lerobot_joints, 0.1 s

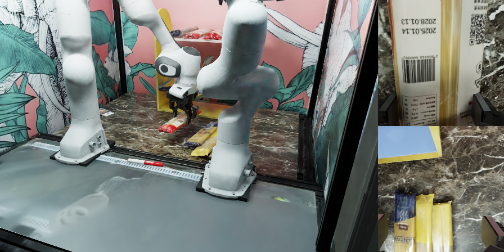R joints 13 -39 -6 -142 -6 111 -26, 382 -269 400, 15 0 -99, -15 -99 -2, 85. L joints -49 3 -8 -150 27 146 64, 241 -22 85, 17 19 -97, 17 96 22, 61. Camera -897 -459 598, 86 30 -41, 33 -94 0
{"right_j1.pos": 13.5, "right_j2.pos": -39.1, "right_j3.pos": -5.6, "right_j4.pos": -141.7, "right_j5.pos": -5.5, "right_j6.pos": 111.1, "right_j7.pos": -26.0, "right_grip.pos": 100, "left_j1.pos": -49.4, "left_j2.pos": 3.3, "left_j3.pos": -8.0, "left_j4.pos": -150.4, "left_j5.pos": 27.4, "left_j6.pos": 146.5, "left_j7.pos": 64.2, "left_grip.pos": 72}

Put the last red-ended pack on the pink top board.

{"right_j1.pos": 13.5, "right_j2.pos": -39.1, "right_j3.pos": -5.6, "right_j4.pos": -141.7, "right_j5.pos": -5.5, "right_j6.pos": 111.1, "right_j7.pos": -26.0, "right_grip.pos": 100, "left_j1.pos": -49.4, "left_j2.pos": 2.9, "left_j3.pos": -8.2, "left_j4.pos": -150.3, "left_j5.pos": 27.3, "left_j6.pos": 146.5, "left_j7.pos": 64.5, "left_grip.pos": 26}
